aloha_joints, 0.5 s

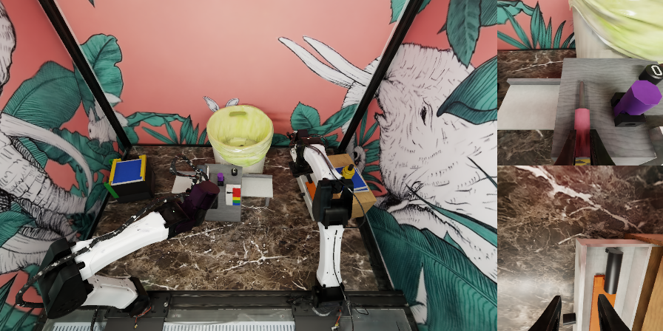R joints 5 130 118 -67 9 -10, 489 -294 100, 20 -14 -97, 21 -96 18, 36. L joints -48 79 59 -19 -39 -26, 331 91 225, 86 -4 -50, -5 -100 0, 14. Camera -122 -35 904, 63 -3 -77, -1 -100 3
[-0.836, 1.377, 1.031, -0.337, -0.686, -0.457, 0.15, 0.082, 2.267, 2.053, -1.166, 0.154, -0.177, 0.38]

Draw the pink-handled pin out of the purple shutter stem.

[-0.836, 1.377, 1.032, -0.338, -0.686, -0.457, 0.00, 0.076, 2.277, 2.070, -1.157, 0.322, -0.165, 0.38]
